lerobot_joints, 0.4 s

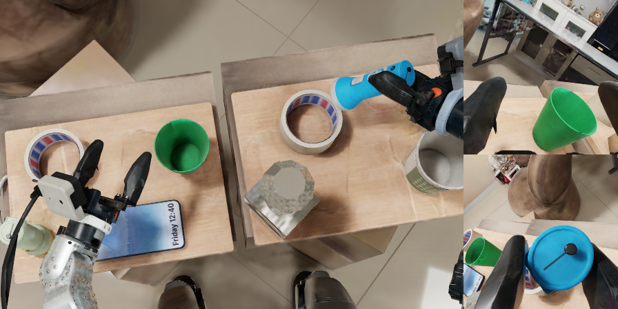R joints -41 -37 -13 40 22 54 50, 406 -214 177, 73 55 -40, 32 -80 -51, 38. L joints -10 15 16 10 -29 22 -39, 367 149 138, 89 -46 -2, -40 -79 45, 76. Camera 150 31 920, 24 -4 -97, -15 -99 0
{"right_j1.pos": -41.4, "right_j2.pos": -37.4, "right_j3.pos": -13.3, "right_j4.pos": 39.8, "right_j5.pos": 22.5, "right_j6.pos": 53.7, "right_j7.pos": 50.4, "right_grip.pos": 50, "left_j1.pos": -9.6, "left_j2.pos": 14.5, "left_j3.pos": 16.5, "left_j4.pos": 10.4, "left_j5.pos": -28.7, "left_j6.pos": 22.0, "left_j7.pos": -39.1, "left_grip.pos": 100}

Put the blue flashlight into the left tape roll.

{"right_j1.pos": -41.8, "right_j2.pos": -30.1, "right_j3.pos": -20.9, "right_j4.pos": 42.0, "right_j5.pos": 30.4, "right_j6.pos": 52.6, "right_j7.pos": 53.3, "right_grip.pos": 0, "left_j1.pos": -16.3, "left_j2.pos": 14.6, "left_j3.pos": 18.5, "left_j4.pos": 16.3, "left_j5.pos": -37.5, "left_j6.pos": 28.3, "left_j7.pos": -46.6, "left_grip.pos": 100}
